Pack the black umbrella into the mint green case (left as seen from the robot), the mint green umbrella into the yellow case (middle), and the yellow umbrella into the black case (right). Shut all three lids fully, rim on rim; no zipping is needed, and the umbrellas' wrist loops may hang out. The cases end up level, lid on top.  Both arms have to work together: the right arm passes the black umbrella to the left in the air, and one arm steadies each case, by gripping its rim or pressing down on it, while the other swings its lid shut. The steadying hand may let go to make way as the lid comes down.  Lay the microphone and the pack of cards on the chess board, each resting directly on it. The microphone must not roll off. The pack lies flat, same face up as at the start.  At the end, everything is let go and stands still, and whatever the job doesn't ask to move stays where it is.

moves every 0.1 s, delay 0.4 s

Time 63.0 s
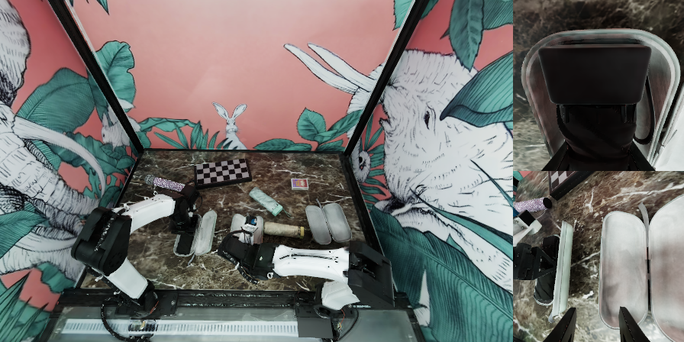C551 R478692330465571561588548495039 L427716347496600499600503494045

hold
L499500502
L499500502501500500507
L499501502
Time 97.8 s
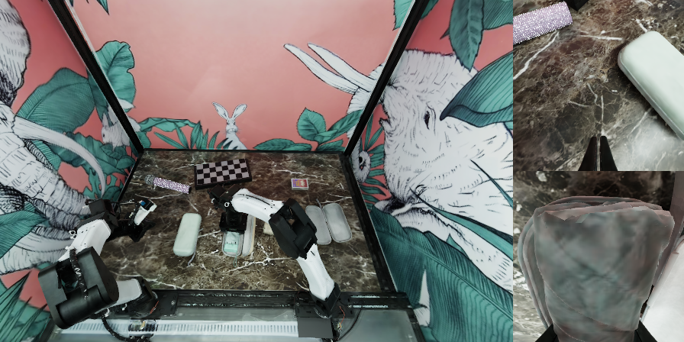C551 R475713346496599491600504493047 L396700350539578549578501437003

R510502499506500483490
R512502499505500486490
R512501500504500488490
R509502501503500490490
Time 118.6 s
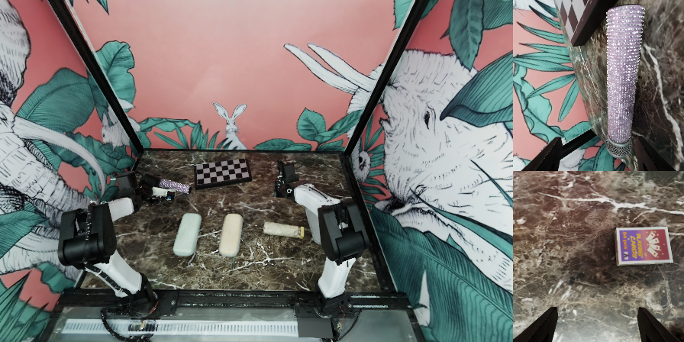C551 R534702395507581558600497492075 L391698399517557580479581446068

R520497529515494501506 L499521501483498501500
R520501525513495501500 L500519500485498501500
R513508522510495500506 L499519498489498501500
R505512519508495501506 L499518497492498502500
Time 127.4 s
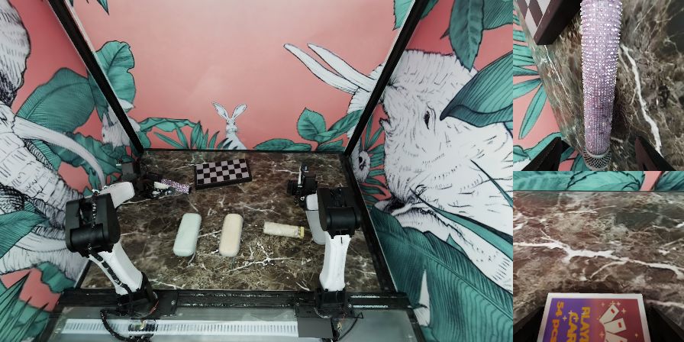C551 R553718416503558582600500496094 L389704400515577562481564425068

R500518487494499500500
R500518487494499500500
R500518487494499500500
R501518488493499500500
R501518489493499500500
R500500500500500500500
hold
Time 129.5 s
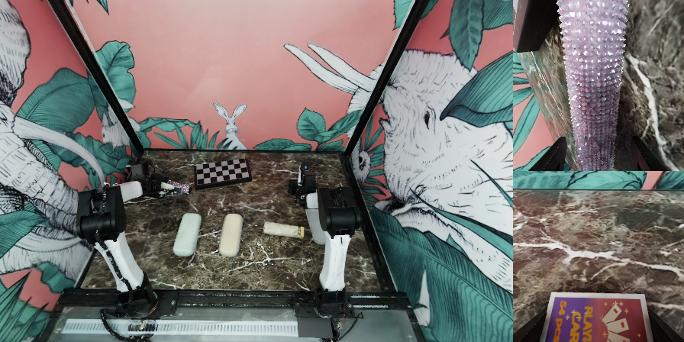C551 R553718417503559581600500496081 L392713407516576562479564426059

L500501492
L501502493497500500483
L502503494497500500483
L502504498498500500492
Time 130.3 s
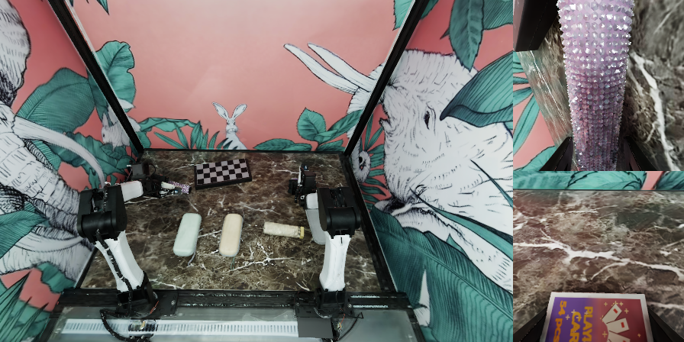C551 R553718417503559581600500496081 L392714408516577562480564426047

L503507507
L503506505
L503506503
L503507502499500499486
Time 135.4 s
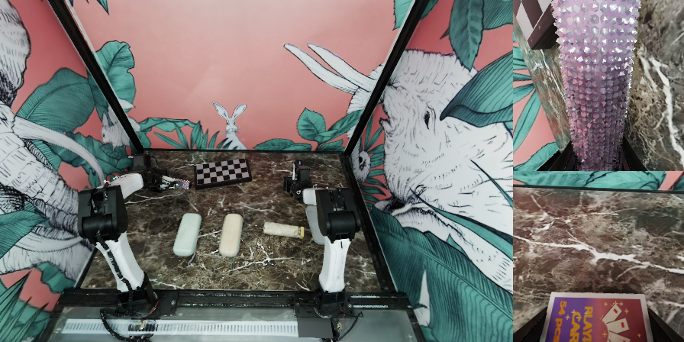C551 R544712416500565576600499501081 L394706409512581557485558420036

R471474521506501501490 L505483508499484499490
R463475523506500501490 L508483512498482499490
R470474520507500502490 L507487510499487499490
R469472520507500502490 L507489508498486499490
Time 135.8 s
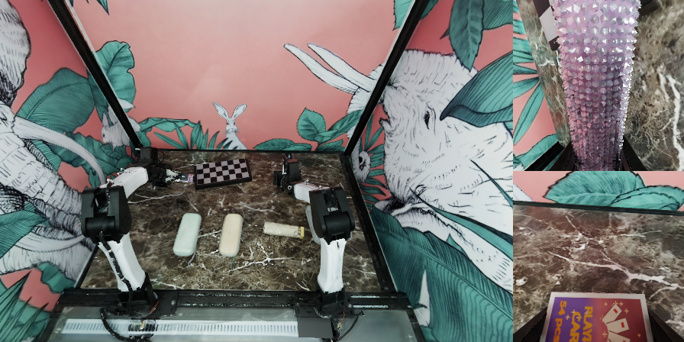C551 R532705420496563578600500505081 L398701411506583555494555417036

R470471522507501502490 L506491507496484499490
R463469525507500502490 L509489511496482499490
R470472520507500503490 L506489508498486499490
R468472518507500503490 L508490505497486499490
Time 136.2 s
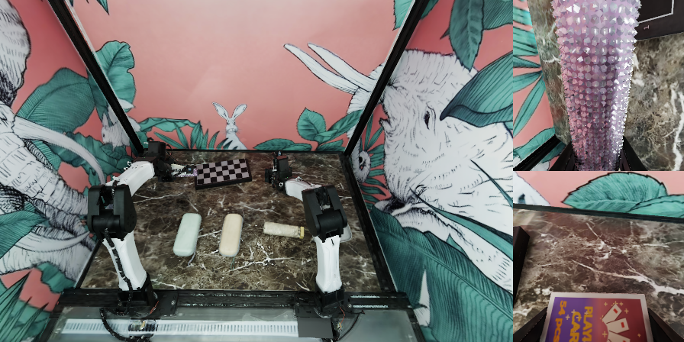C551 R522704423494563577600500508081 L402698414500585553505553415036

R468473519506501502490 L506491505496484499490
R461471524507500502490 L509490510496482499490
R469472518507500503490 L506491505498486499490
R469473516506500503490 L507493502497487500490
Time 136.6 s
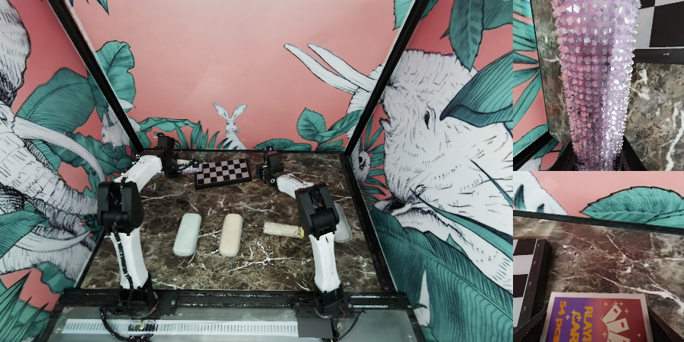C551 R512702427492562578599500511081 L406697417494588548516548414036

R469473518506501503490 L505493502496486500490
R462470523506500503490 L507492508496484500490
R455471521506499503490 L507498507497486500490
R454473518505498502490 L505505503496488500490
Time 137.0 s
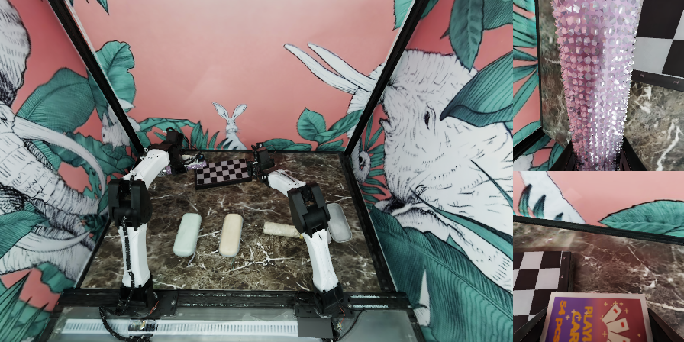C551 R501700430489562578599500514081 L410697420490590543527544415036

R459476516505499502490 L501508500496490500490
R469489514502499501490 L496503500498492501490
R479499511500500500490 L494497499499495501490
R485504510499500499490 L495492499501497501490
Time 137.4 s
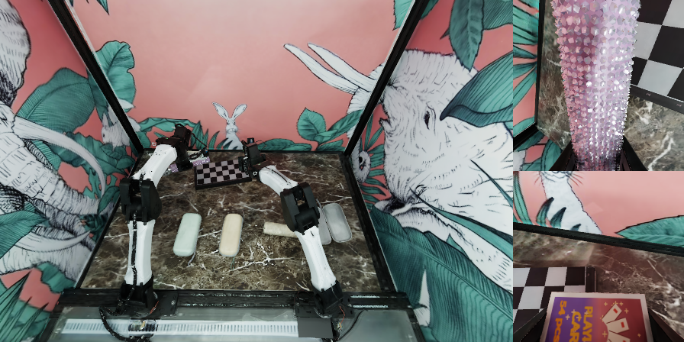C551 R491697435487561578599500515081 L414696424486591540536542417036

R491500506 L496489502503498501490
R493497505 L496490502503498501490
R494492505503501502490 L496490502503498501490
R493488508505501503490 L496490502503498501490
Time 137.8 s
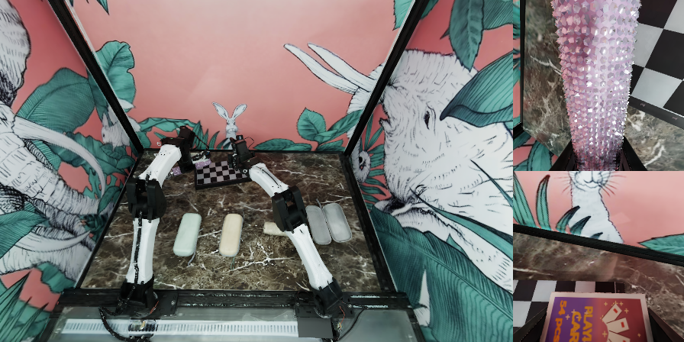C551 R478698439484561577598500520081 L415701424483593533542537417036

R493487510505501503490 L496490502503498501490
R494488509505501503490 L496490502503498501490
R494487509506501503490 L497490502
R494488508505500503490 L497490502
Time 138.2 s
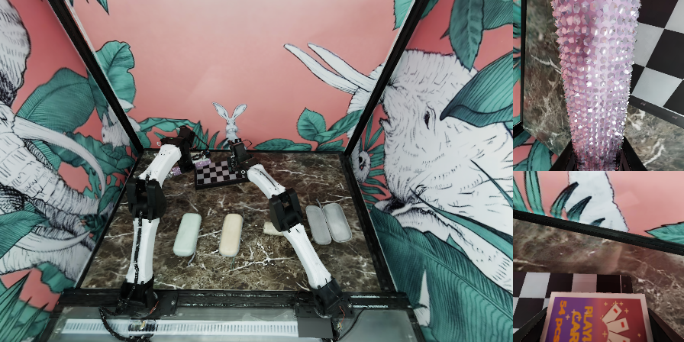C551 R477704439486566574598498520081 L415701424483593533542537417036

R494487509506500503490 L497490502
R494487509506500503490 L497490502
R494484508506500503490 L497491502
R494480508506500504490 L497490502
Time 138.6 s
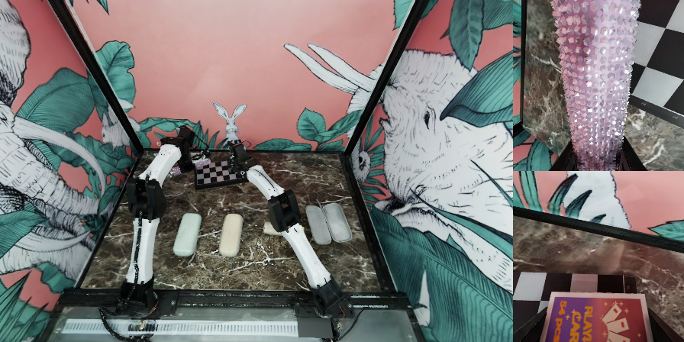C551 R477707440486567573598498520081 L415701424483593533543537418036

R494478508507500504490 L497490502
R494478508507500504490 L497490502
R494478508507500504490 L497490502
R494478508507500504490 L497490502
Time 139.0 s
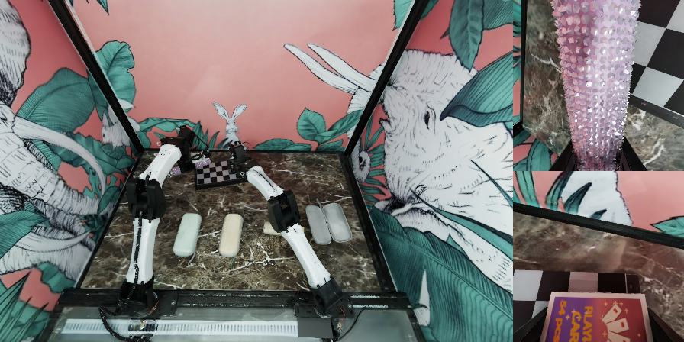C551 R477709440487567573598497520081 L415701424483593533543537418036

R494477508507500504490 L497491502
R494478508506500504490 L498491502
R495481506505500503490 L499491502
R496481506505500503490 L499491501
R497486504504500502490 L499491502
R497487504504500502490 L499492502
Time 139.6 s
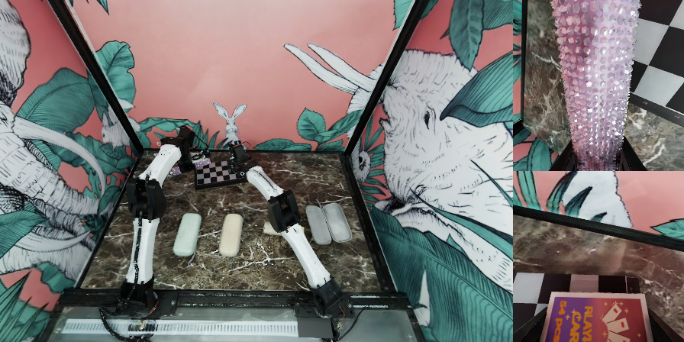C551 R477708440486566574598498520081 L414700424482593533543538418036

R497487504503500502490 L499491501
R497487503503500502490 L499492501
R497487503503500502490 L499492501
R497488503503500502490 L500492501
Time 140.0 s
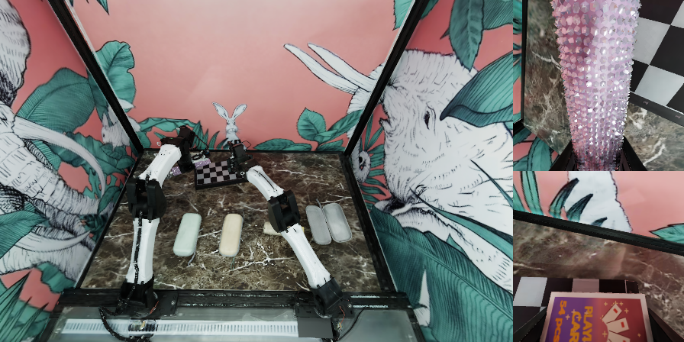C551 R476707441486565575598499520081 L414700424482592533543538418036

R497488503503500502490 L499492501
R497488503503500502490 L499492501
R497488503503500502490 L499492501
R497488503503500502490 L499492501
R497488503503500502490 L499492501
R498489503503500502490 L499492501
R498489502 L499492501
R498490502 L499492501
R499492500 L499493500
R499493500 L499493500
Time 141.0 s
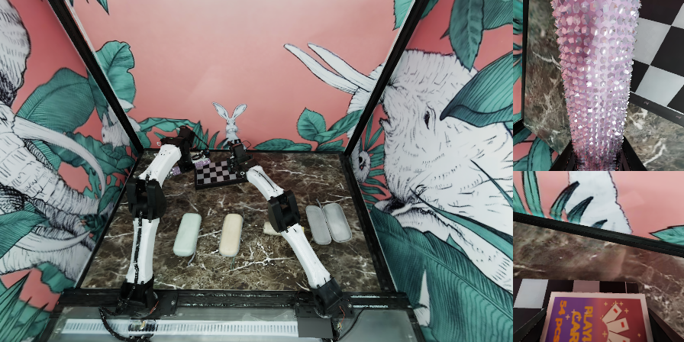C551 R476706441485564575598499520081 L414700424482592534543538418036

R499493500 L499493500
R499493500 L499492500
R499493499 L499493500
R500496499 L500493500
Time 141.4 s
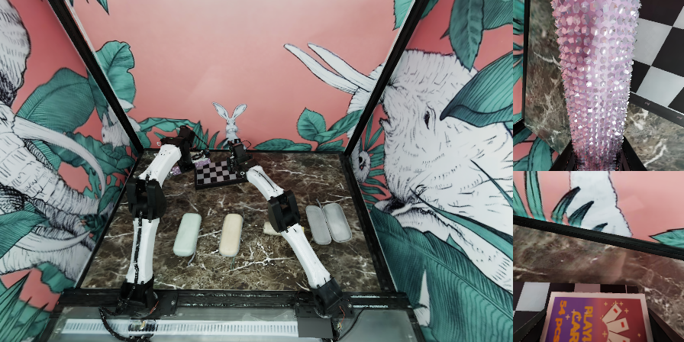C551 R476706442485563576598499520081 L414700424482592534543539419036

R500499498 L499492500
R500501498 L499492500
R500497497 L499492500
R499489499502499501490 L499493500
R500490498 L500493500
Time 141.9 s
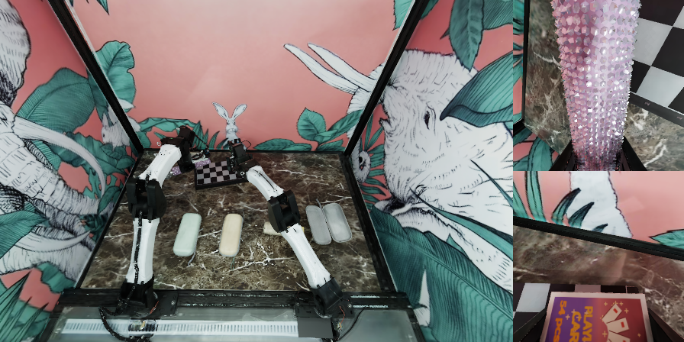C551 R476706442485563576598500520081 L414700424482592534543539419036

R500493497 L499493500
R500495497 L500494500
R500497496 L500495500
R501500496 L499495500
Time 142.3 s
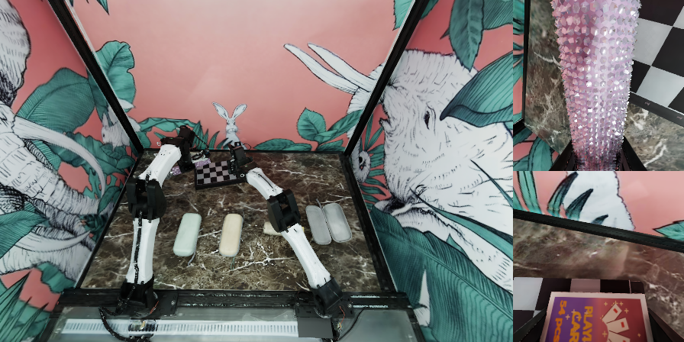C551 R476710442485563576598499520081 L414700424482592534543539419036

R501502495 L499495500
R500500500500500500490 L499495500
L499495500
L499494500
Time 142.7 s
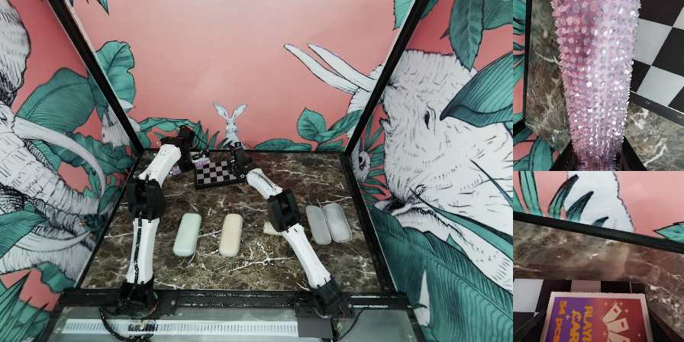C551 R476710442484562577598500520081 L414700424482592534543539419036

L500495500
L500496500
hold
hold
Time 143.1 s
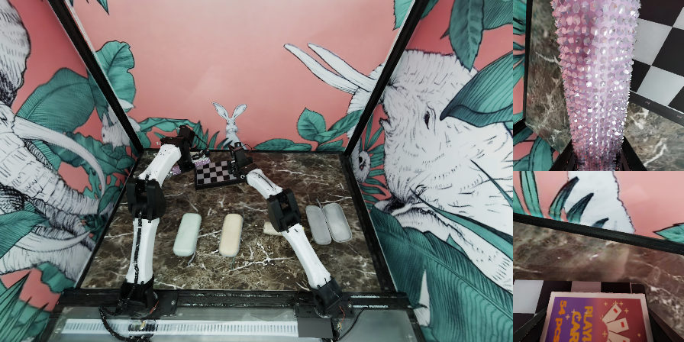C551 R476710442484561578598500520081 L414700424482592535543539419036

R500503499
R500503500
R500503500
R500503500
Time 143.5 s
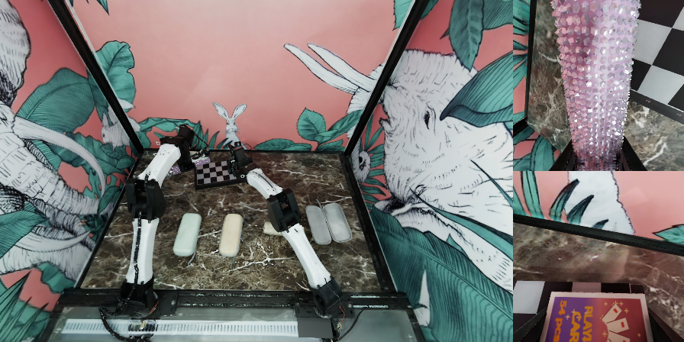C551 R476709442484561578598500520081 L414699424482592535543540419036

R500506499
R500506499
R500509499
R500512499
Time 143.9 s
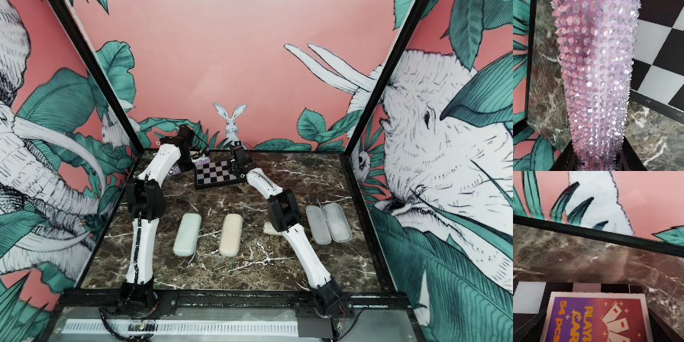C551 R476709442484561578598500520081 L414699424482592535543540419036

R500514499
R500516499
R500516499500500500514
R500516499
R501516499
R501514498499500499490
R501514498498500499490
R502515497498500499494
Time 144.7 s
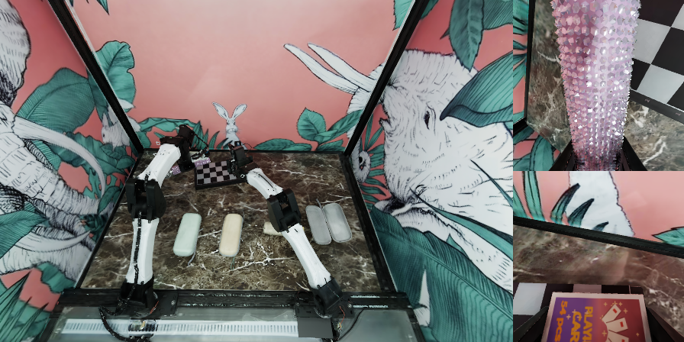C551 R476709442484560578598501520088 L414699424482592535543539419036

R502516497
R502516497497500498500
R502516496497500498500
R502515496497500498511
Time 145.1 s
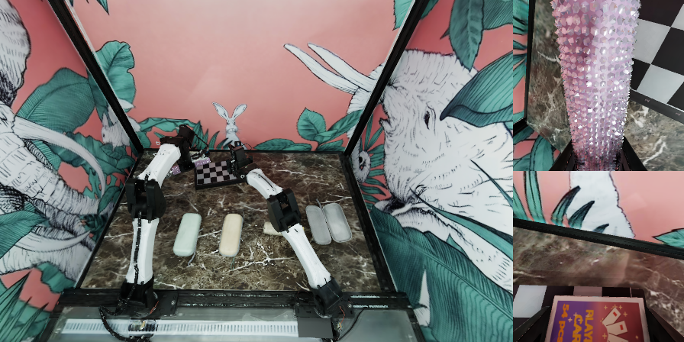C551 R475709443483559579598501520084 L414699424482592535543539419036

R502514496497500498511
R503500492497500498507
R504485488497500498500
R505472484497500498500
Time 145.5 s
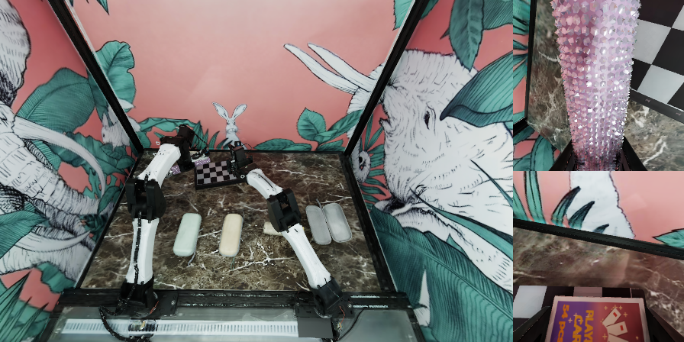C551 R475709443483559579598501520086 L414698424482592535543540419036

R506456480496496497500
R507442480496493496500
R507452484497493496500
R514471475494490493500
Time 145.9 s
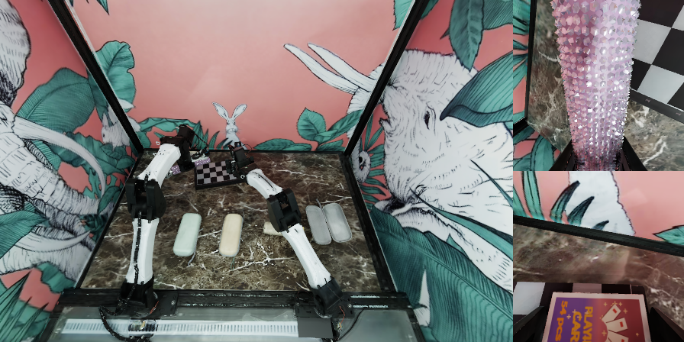C551 R476710442484561578598500520094 L414698424482592535543540419036

R521490466491487490500
R523501466490488490500
R524499465491487491500
R526497466493487491500
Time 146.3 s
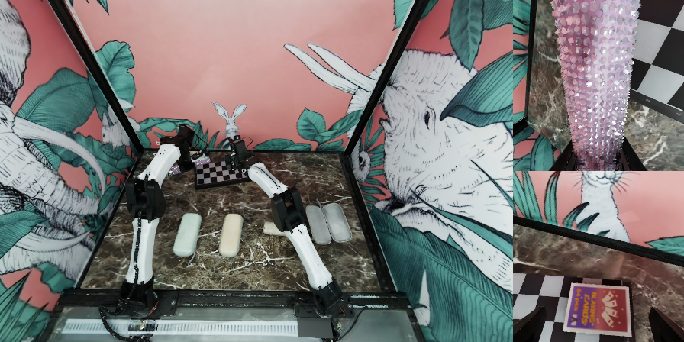C551 R476695437481563576597499525094 L414698424482592535543540419036

R526498466493488492500
R525495465493486492495
R525496462492485491495
R524499463492486491500
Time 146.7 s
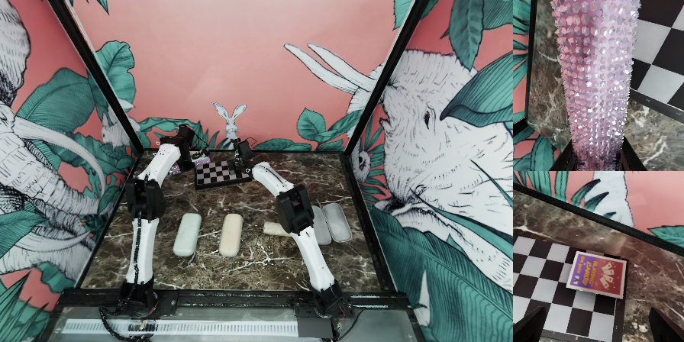C551 R480695428479570568593494536094 L414698424482592535543540419036

R526501460491485491500
R527503457490484490500
R526504459490486491500
R526503460490486491500 L515500497500503500490
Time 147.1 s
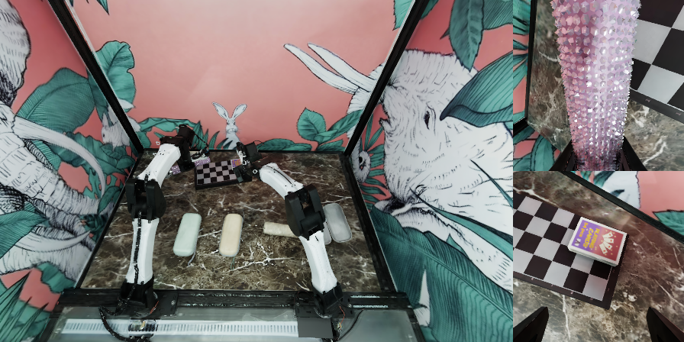C551 R487695417477577559586489549090 L414698424482592535543540419036

R525503459490486491500 L529500494500506500490
R527505456489485490500 L543500491500509500490
R522505465491489493500 L536504491499508500490
R521505466491489493495 L536508491499507500490
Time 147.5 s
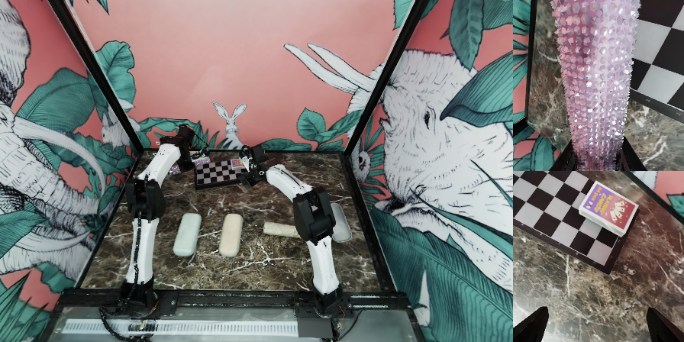C551 R493695407476583550578486561090 L414698424482592535543540419036

R522505464491489493495 L534511491498507500490
R526506458490487491500 L538512490498508501490
R523504463491489493500 L530510492498506501490
R523504463491489493500 L536510490498507501490
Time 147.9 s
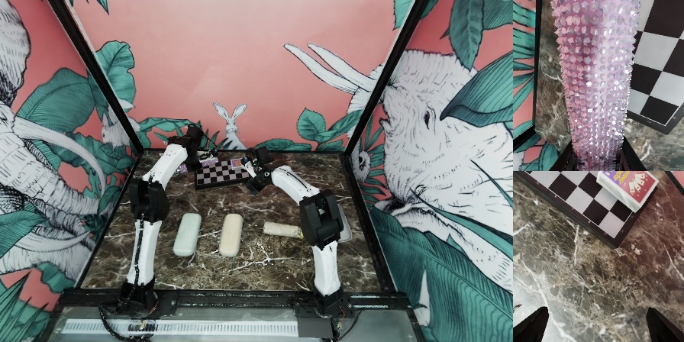C551 R499695398477588542569484571089 L426695422485591538536541416036

R524505461490488492500 L539511490498507501490
R527507455488487491500 L541511489499508501490
R522506462489490493500 L532511492499506501490
R524506458489489492500 L525518496498505501490
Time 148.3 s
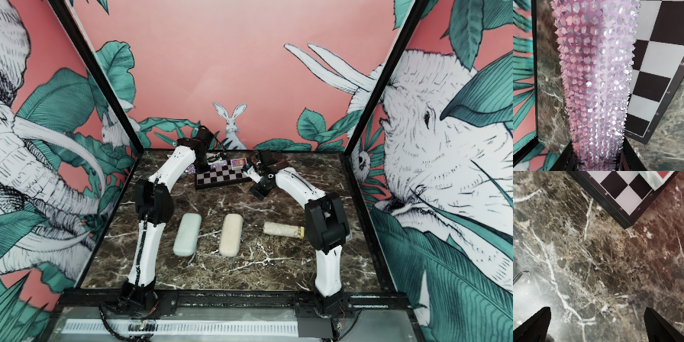C551 R503695391479591535560483578085 L436695420487591539530541414036

R527507453488487491500 L519524501498503501490
R528507451487487491500 L516527504498502501490
R531506450487486490495 L510529504498501501490
R532506448487486490495 L505533503496501502490
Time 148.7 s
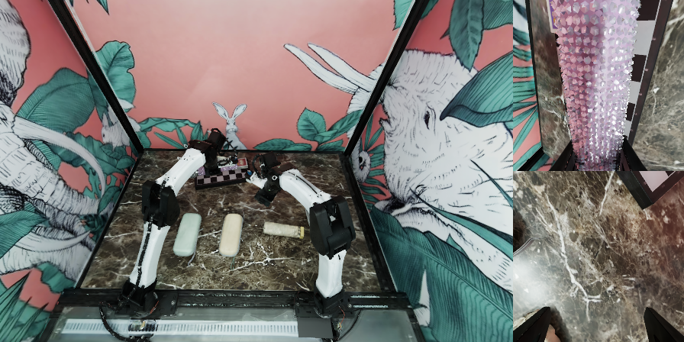C551 R508696383483595528550484585085 L449695417491591541522542412036

R531507450487487490500 L504534500495501503490
R530507451487487490500 L504534499494501503490
R529506456488488490500 L504534499495501503490
R528507457489490491500 L504533499495501502490
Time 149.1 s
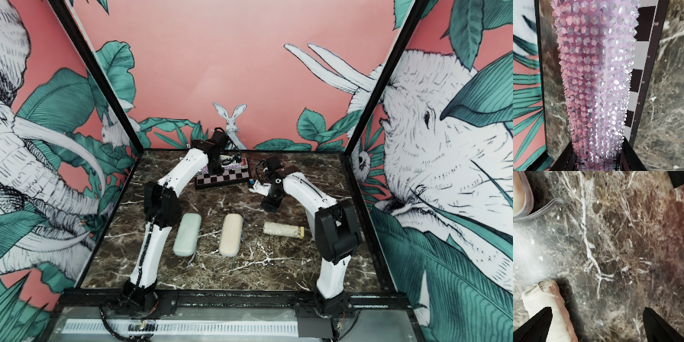C551 R514696373487597519538487592082 L452693418493590544522544413036

R526507460490491491500 L504532498495501502490
R522506467491494493500 L503532498495501502490
R518509473492495494500 L503532497494501503490
R516511476492497495500 L503533497494501503490
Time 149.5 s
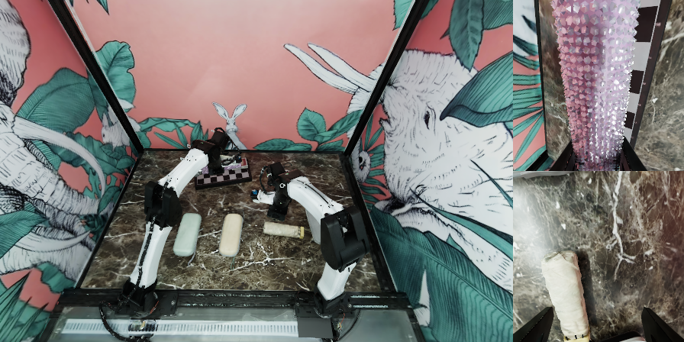C551 R519697363492599511526491596081 L452694418492589544522545413036

R515513477492498496500 L503533497494501503490
R514512479493498496500 L503533497494501503490
R514512480494498496500 L503533497494501503490
R513512481495498497500 L503532497494501503490
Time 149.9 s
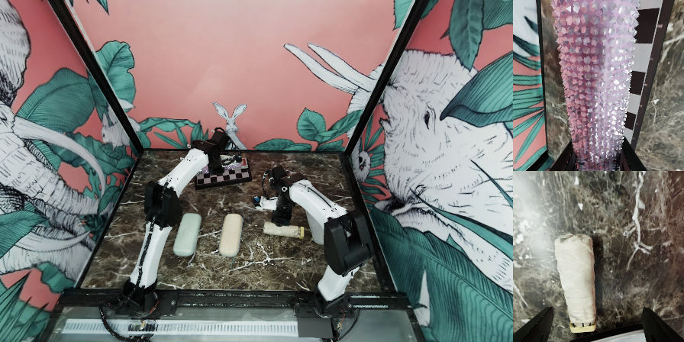C551 R523698358496600508519493598081 L452693418493589545522545413036

R513512481495498497500 L503530497494501502490
R512508483495499497500 L502521498496501501490
R511505485496500497500 L501511498
R510503486496500498500 L500507499
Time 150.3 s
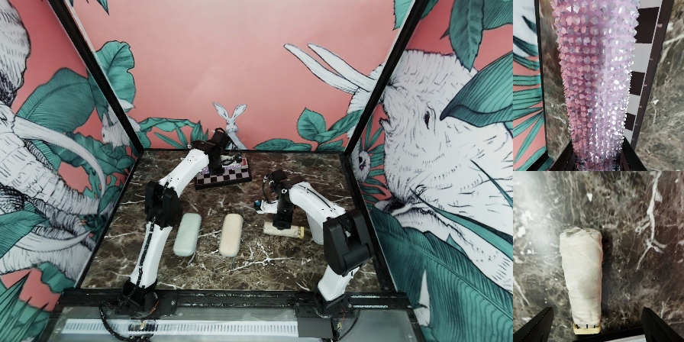C551 R524701356498600505517495598081 L452695418492590544521544413036

R510503485495500498500 L500507499
R510503485495500498500 L500507498
R511503484495500498500 L500507498
R511503484495500498500 L500508498
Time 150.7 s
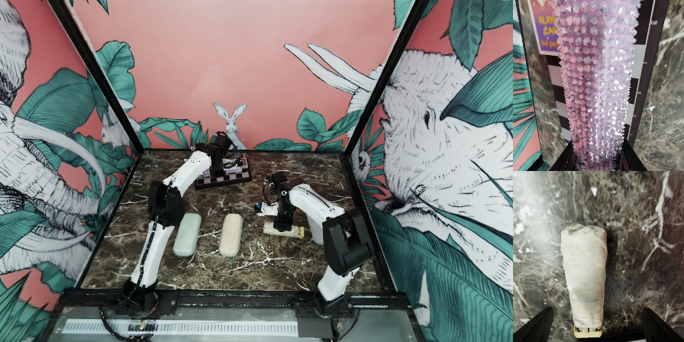C551 R524703355498600505516496599081 L453700418491591541520542412036

R511503484495500498500 L500508498
R510503484495500498500 L500508498
R510504484495500498500 L500507498
R509503486495500498500 L500507498
R508503487495500498500 L500507498
R507502488495500498500 L500507498
R507502487495500498500 L500507498
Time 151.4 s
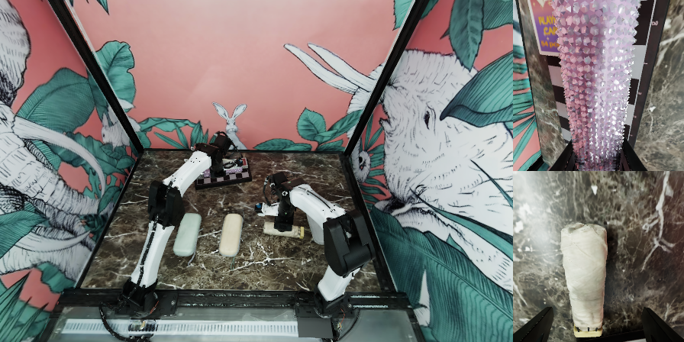C551 R525703355498600505516495599081 L453700418491591541521542412036

R507502487495500498500 L500507498
R507502488495500498500 L500507498
R507502488496500498500 L500507498
R507502488496500498500 L500507498
R507502488496500498500 L500507498
R507502488496500498500 L500507498
R507502488496500498500 L500507498
R506502490496500498500 L500506498
R505501493497500499500 L500504499
R503501496 L501503499
R502501497 L501502500
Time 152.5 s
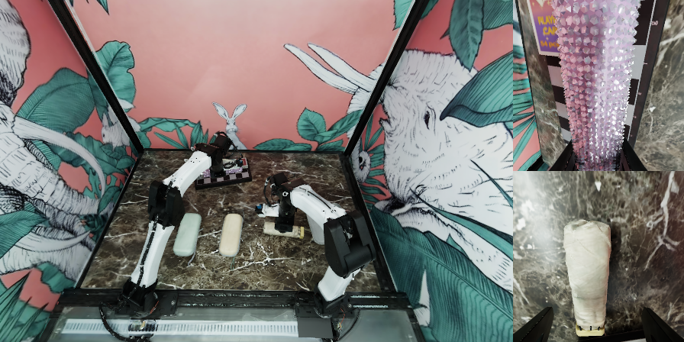C551 R526703354499600504516496599081 L453700418491591541520542412036

R501501497 L501502500
R501501498
R501501498
hold
